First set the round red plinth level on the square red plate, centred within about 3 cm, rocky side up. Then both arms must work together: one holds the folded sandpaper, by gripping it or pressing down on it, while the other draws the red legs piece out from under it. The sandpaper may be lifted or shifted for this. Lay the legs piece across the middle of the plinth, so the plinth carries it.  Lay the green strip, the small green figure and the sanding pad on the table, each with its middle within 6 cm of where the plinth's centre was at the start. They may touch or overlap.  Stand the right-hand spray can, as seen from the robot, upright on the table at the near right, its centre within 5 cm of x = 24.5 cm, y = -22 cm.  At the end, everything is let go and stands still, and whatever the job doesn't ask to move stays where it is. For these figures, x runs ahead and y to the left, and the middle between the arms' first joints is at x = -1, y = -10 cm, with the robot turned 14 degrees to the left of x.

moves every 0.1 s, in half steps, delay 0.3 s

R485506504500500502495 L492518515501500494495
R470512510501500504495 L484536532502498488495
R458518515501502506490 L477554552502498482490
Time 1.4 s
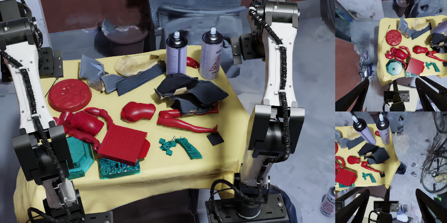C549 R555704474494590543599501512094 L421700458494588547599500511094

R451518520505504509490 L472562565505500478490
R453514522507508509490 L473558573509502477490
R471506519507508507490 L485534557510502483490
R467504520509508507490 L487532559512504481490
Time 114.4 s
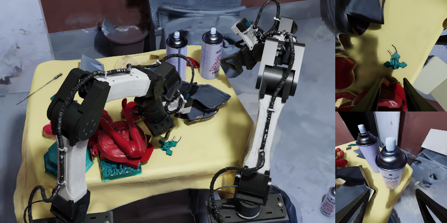C549 R549749531424545547554502584093 L498766461516598509549500413045

L501486506
L501486506
L501486506
L499488504
L498492502
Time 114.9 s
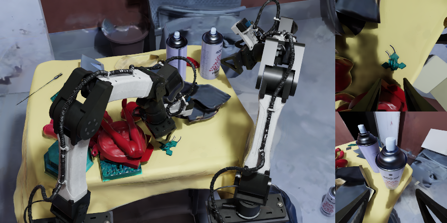C549 R549749531424545547554502584093 L498766461516598508548500412045

L496496498
L496498498
hold
hold
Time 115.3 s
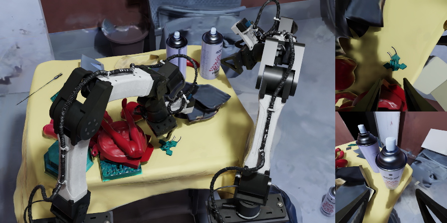C549 R549749531424545547554502584093 L498765462515598510549501413045

hold
hold
R479506509 L505518495498498500495
R459512521 L509536491498498500495
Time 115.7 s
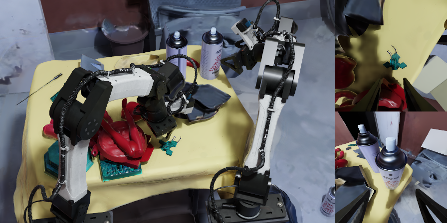C549 R549749531424545547554502584093 L498765462514599509549501413045

R461512519 L509536491500498500493
R459518523 L505554491
R469524524496504499500 L503560494
R477528523496506499500 L502560496
R477528523496506498500 L504550501
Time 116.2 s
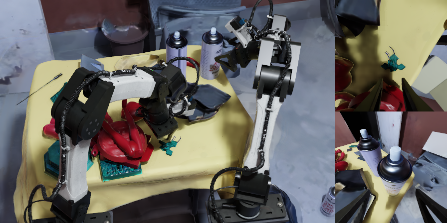C549 R542748533423543546551501586093 L499767460514599509549501413037

R479524524496506498500 L504538502
R483522522496506498500 L504532502
R487522523496506498500 L500532500
R494518519499506496500 L497530496
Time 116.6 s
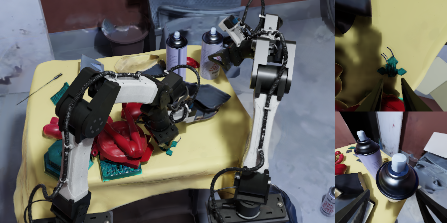C549 R538749535422543546552502586093 L500773460513599508550500413037

R493512521501506496500 L497532496
R493508523501506496500 L497534496
R489508525501506496500 L497536496
R491508523501504496500 L497534496
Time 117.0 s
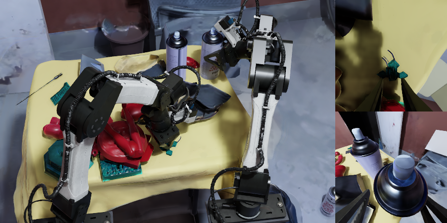C549 R536751536423544546552503585093 L500774461514599509550501413037

R495504524502504496500 L497528496
R501502522504506497500 L497524496
R504502519502506496500 L497522494
R504504517502506496500 L495522493
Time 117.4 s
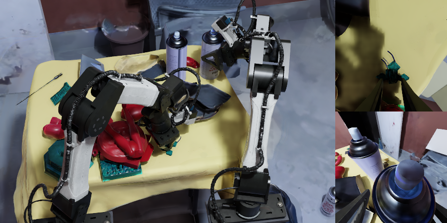C549 R534752537423544545552504585093 L500776461514599509550501413037

R504504517502504496500 L495518493
R502504514 L498512498
R501502510 L498510498
R499500506 L498510498
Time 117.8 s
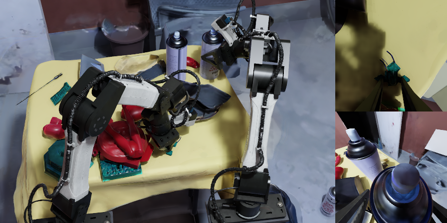C549 R534752538423544546553504585093 L500778460514599509550501413037

R499498504 L498510498
L498510498
L498510498
L498510498
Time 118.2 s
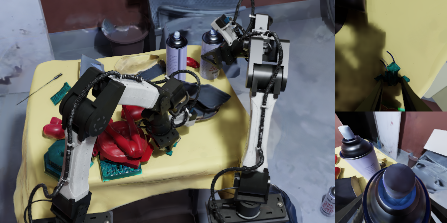C549 R534752539424545547554502584093 L500778460514599510550501413037

L498510498
L498510498
L498510498
L498510498
R500500498500500500495 L498510498498498500495
R500500498500500500495 L498510498498498500495
R500500498500500500490 L499510496498498500490
R500500498500500500490 L499510494496500499490
R500500498500500500490 L499510492496500499490
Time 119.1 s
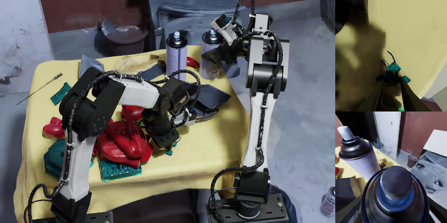C549 R534752540424545548554502584089 L500778461514599510551502414033

R500500498500500500490 L499510490494500499490
R500500498500500500490 L499510490494500499490
R500500498500500500490 L497510492494500499490
R500500498500500500490 L497510492494500499492
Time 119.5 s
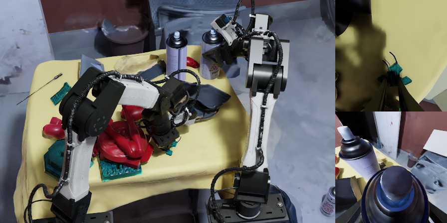C549 R534752540424545548554502584076 L500778461513598512551503414021

R500500498498500500490 L497510494494500499494
R500500498500500500495 L495510493496500499495
R500500498500500500495 L495512493496500499495
R500500498500500500495 L495510493496500499495
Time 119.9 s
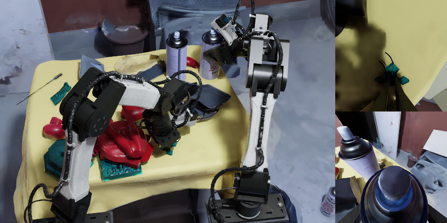C549 R534752540424545548554502584068 L501778461514598511550503413011

R500500498498500500505 L495504493496500499505
L495498495
L495494495
L495488495
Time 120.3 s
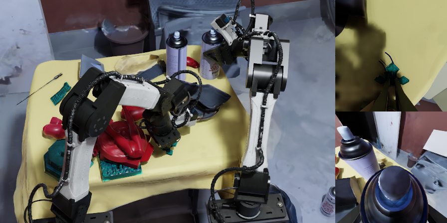C549 R534752540424545548554502584068 L501778460514598511550502413011

L495482495
L495482495
L494482497
L496482498
L496482498
L496482498
L494482497
L496482498
L496482498
L496482498
L500484502
L503484504
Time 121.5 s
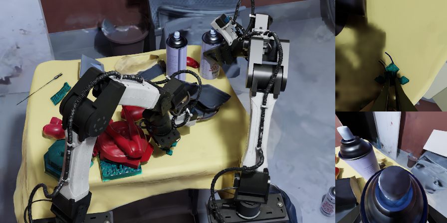C549 R534752540425545548554502584068 L500777460514599509550501414011

L509486509504500497500
L510486513507500495500
L511490511504500497500
L507494509
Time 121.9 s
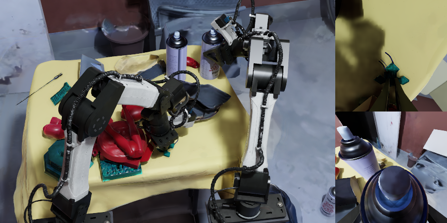C549 R534752540425545548554502584068 L499777459512599507551500414011

L507498507
L503502504
hold
hold
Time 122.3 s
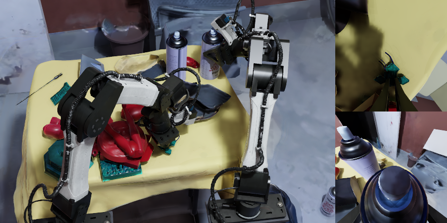C549 R534752540425545548554502584068 L500775460514599508551500414011

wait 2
R502470496 L499478508502498498500
R507440491502502500500 L498454514504496497500
R512404483502508500500 L488424545511484491500
R513370475506510501500 L477404570518474484500
R512352469512512502500 L461404588523464481500
R510352465516512502500 L453416589523460481500
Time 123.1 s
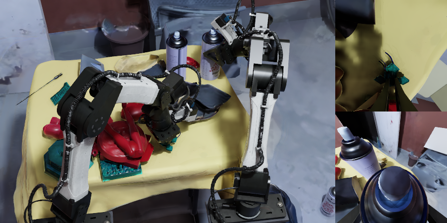C549 R534752538425548546555506583068 L501771463516598512552502415011

R510390471520510504500 L450438578516464486500
R507434475522506505500 L451452570511466489500
R506466485520502504500 L460462559509472491500
R505470495526500505500 L453472555505474495500
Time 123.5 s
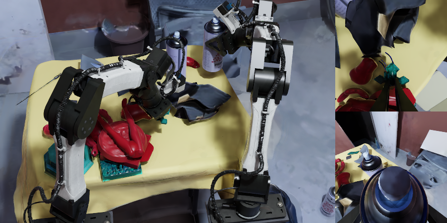C549 R535733534428547551559503581068 L494757478522594527567506426011

R504450499536500505500 L447480554502474496500
R502436498542500503500 L438484557500472498500
R500426498546498504500 L433500554496472499500
R500418500548496504500 L429516550492474501500
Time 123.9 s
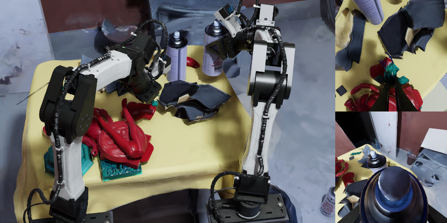C549 R535738529428548551561507579068 L486750488521591535577507436011

R500420498548496504500 L428528547490474503500
R500426498542494505500 L450532528490482503500
R499426494542494505500 L450530528490482503500
R497424490542492505500 L445528533492482501500
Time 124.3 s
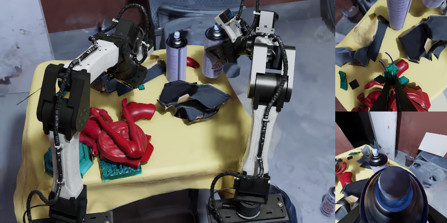C549 R535738527429544555562500579068 L474746498517590540585507447011

R494426483544492506500 L430526546492478501500
R496424487542492505500 L441528535492482501500
R495424479538492505500 L444532529492482501500
R494424469534492504500 L442536527492482501500
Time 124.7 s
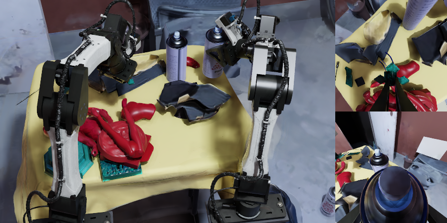C549 R535737526429541557562497579068 L467746503514590540588507454011

R493426457532492504500 L429538533492478501500
R494428467532492504500 L438536528492482501500
R493432459530492502500 L437540522488478500500
R492438449530492502500 L435542518486476500500
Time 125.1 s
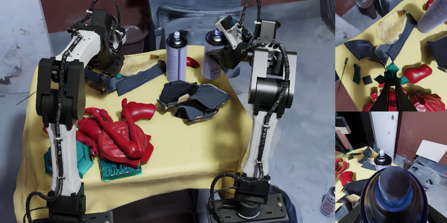C549 R535736522428538558561495579068 L457746508510590542592507462011

R494442453528492502500 L446542515486478500500
R493442445530490502500 L447548507480476499500
R494444439528490502500 L452548500474474499500
R492452422526490501500 L446552493470470500500
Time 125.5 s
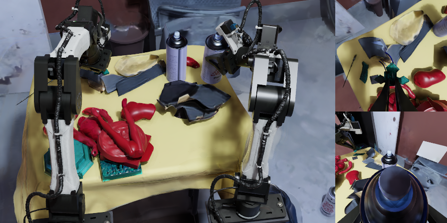C549 R534734513428537558561495579068 L445748514506591541596506473011

R490452418528488502500 L439560484464468499500
R490456418526488501500 L431578475460464501500
R490466416522488503500 L427592471458462501500
R491470440520488503500 L447582469464470501500
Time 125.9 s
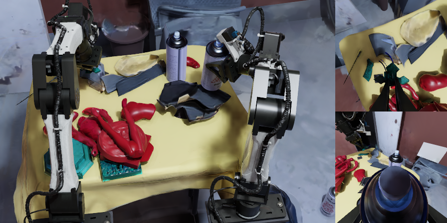C549 R534732503427535559561493579068 L438750516504594534599502484011

R490476448510488499500 L465592475473482503500
R492480453500488498500 L480598485481490504500
R494482453498488498500 L487598490487494504500
R496478455491488495500 L489608493487494504500
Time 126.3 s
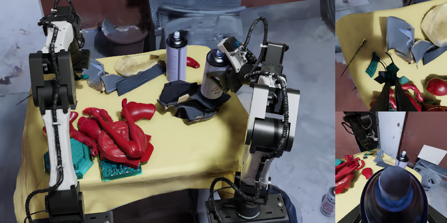C549 R533730494426533559560492580068 L430758515501597523600499497011

R495474461485488494500 L491610495487494504500
R496478451489488495500 L492594497491494505500
R498496437495492495500 L497582494491494505500
R498516423500494498500 L497568490491494505500
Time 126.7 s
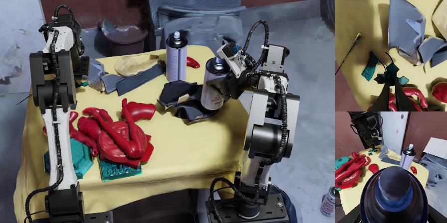C549 R533732487425541552557500582068 L429765514502598520600499498011

R496522417506496499500 L495558489491496505500
R495532413506496501500 L496556487491496505500
R494534417508494501500 L496556483489496505500
R494536421510494503500 L498554484489496505500
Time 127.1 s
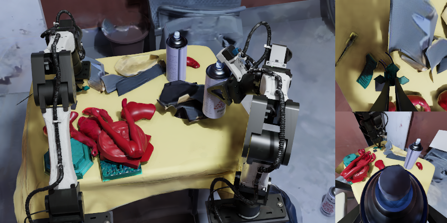C549 R533734477426547547556505583068 L429770515501598521600499499011

R491536428512492503500 L498552484489496505500
R489524444511492505500 L498546486490498503500
R487520462513490508500 L497530490492498503500
R487518474515492510500 L499512496
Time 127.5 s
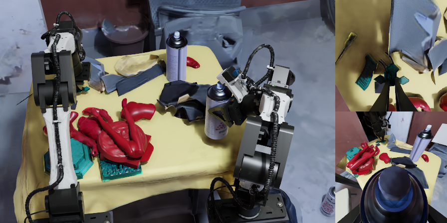C549 R534742464428550547557505582068 L429773515501598520600499499011

R486520480513492510500
R488508486515492510500
R490498499519492508500
R492498503521494509500
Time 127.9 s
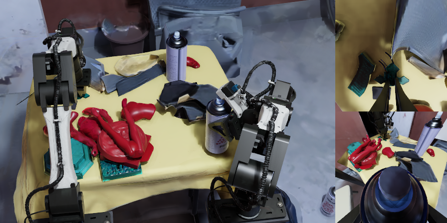C549 R533748458427552545556507582068 L428777513499599516600501501011

R492502503519494508500
R491500505517494508500
R493498507519494508500
R493500507519496508500
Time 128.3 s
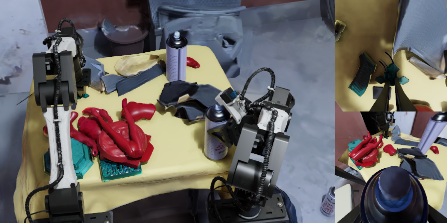C549 R533751457427551545556507583068 L428777513499599516600501501011

R493502507517496510500
R493502505515496508500
R496502503511496507500
R496502501509498505500
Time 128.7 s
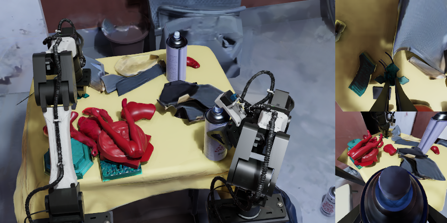C549 R533752457426549546555505583068 L428777513499599516600501501011

R496502501509498505500
R496502501509498505500
R496502501509498505500
R496500499508498503500
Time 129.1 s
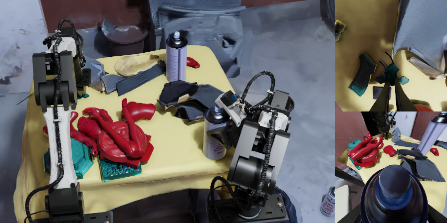C549 R533752457425548546555504584068 L428777513499599516600501501011

hold
hold
hold
R500500500500500500527 L500498502502500500516
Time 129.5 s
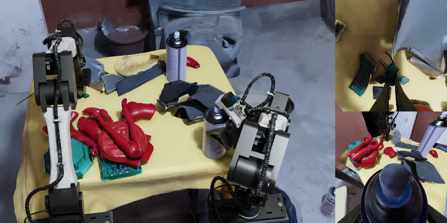C549 R532752458424545547554502584068 L428777513499599516600501501011

R500500500500500500527 L500498502502500500516
R500500500500500500516 L500498502502500500511
hold
hold
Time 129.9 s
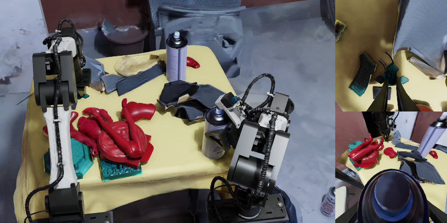C549 R532752458424545547554502584093 L428777513499599516600501501026

hold
R504490497 L501470492
R509482493498500498500 L502444486
R515466490497500496500 L501424480506500499500
R520450486495498493500 L501408478512500500500
R522444483491498491500 L503402474518500500500
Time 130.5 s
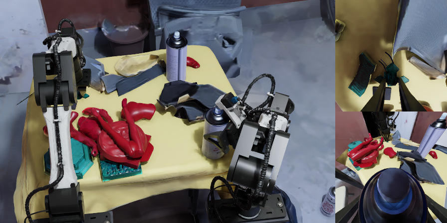C549 R533752458424545548554501584093 L428777513499599516600501501027

R520450472487498490500 L505404476520502503500
R514462466478498485500 L504412480522502503500
R515470464472498480500 L502416488524500503500
R517472464471498476500 L501426494522500501500
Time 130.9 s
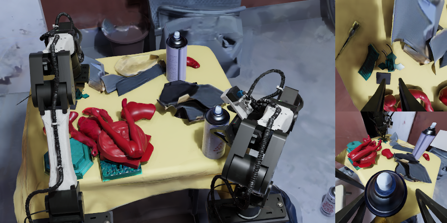C549 R537744458427546550555496584093 L428766508499598521600501501027

R519474462469500474500 L500434500522500501500
R517480464471500476500 L499450508518500502500
R514486466472500480500 L501466508514500502500
R512492467474500483500 L498474512512500502500
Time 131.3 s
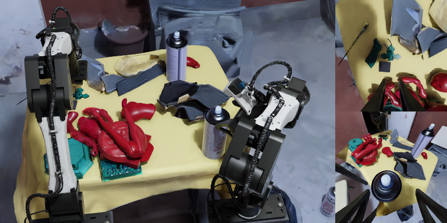C549 R540738456432556546554496584093 L429757505498596527600502501027

R512492469476500485500 L499476510510500501500
R509494473479502489500 L498472512510500501500
R509492475481502490500 L498472512510500499500
R509492477479502487500 L498474512510500499500
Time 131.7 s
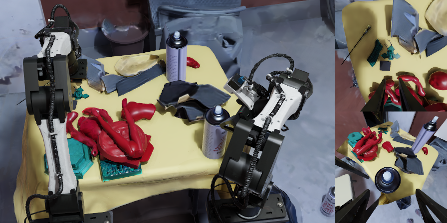C549 R542735454437565542553497585093 L429756504498596529600502501027

R509492479483500490500 L499478510508500501500
R506494481485500492500 L501486508
R503498480484502496500 L501494504
R502500484486502496500 L499498504
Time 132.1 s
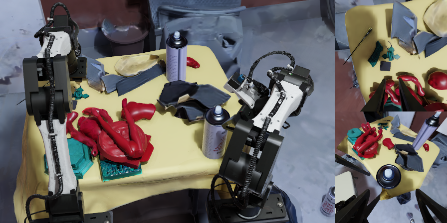C549 R544734453440569541553497585093 L429753505497595532600502501027

R502498486488500497500
R502498486488500497500
R500498488488500498500
R499500490492502499500
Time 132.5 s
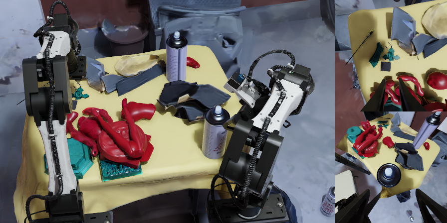C549 R544734452441570539553498585093 L429753505497595533600502501027

R499500492494502501500
R499500496
hold
L500504498
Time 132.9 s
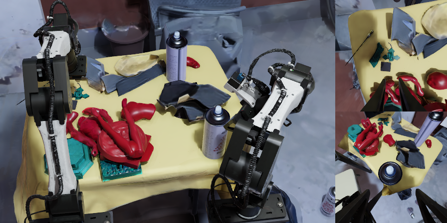C549 R544734451442572537553500585093 L429752506497594533600502501027

L500504498
L500504498
L500504498
L501506490494492497522
L500508484491484495522
L502512470485472490511
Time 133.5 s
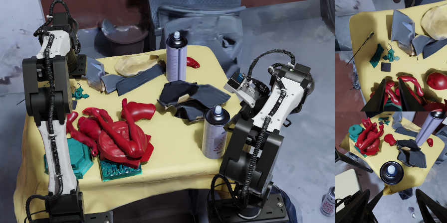C549 R544734450441573536554502584093 L429752506497594533600503501027

L503516458479464487500
L505520448473458487500
L503520444470454486500
L503522442468452486500
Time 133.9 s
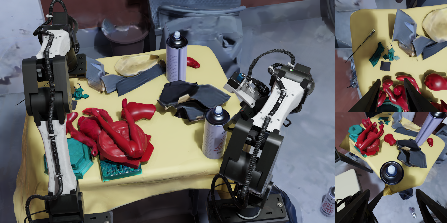C549 R544734450441573536554502584093 L429752504497595531599499511048

L504528440466450486500
L504536436464450485500
L507540432462450483500
L509540433462450483500
